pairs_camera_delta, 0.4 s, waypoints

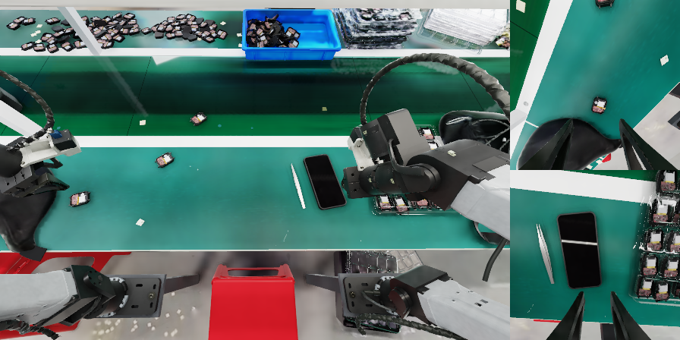R 235 32 504, -1 13 99, 99 -11 2, 34. L -455 13 482, 12 29 95, 53 79 -31, 62. Camera 562, 1 -42 -91

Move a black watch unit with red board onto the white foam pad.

R: position x=+122 y=-8 z=-13 rotation rx=-5.3 ry=+0.0 rz=+2.5 grip=+6 | L: position x=-25 y=+48 z=+61 rotation rx=-4.7 ry=+5.3 rz=+14.3 grip=+1
